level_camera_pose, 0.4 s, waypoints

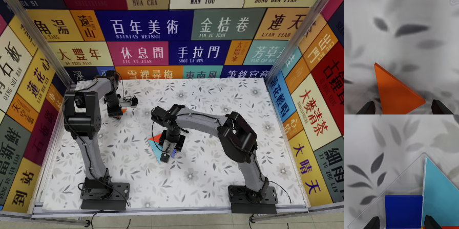R 2 868 324, -9 97 -22, -95 -1 32, 53. L -273 886 532, 0 100 1, 20 1 -98, 64. Camera 906, 1 86 51, 100 -1 0
R500717331491597478405499532053 L432721383500600501520501402064

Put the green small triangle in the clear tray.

R506710344489598486417499556048 L432723383500600501521501402064
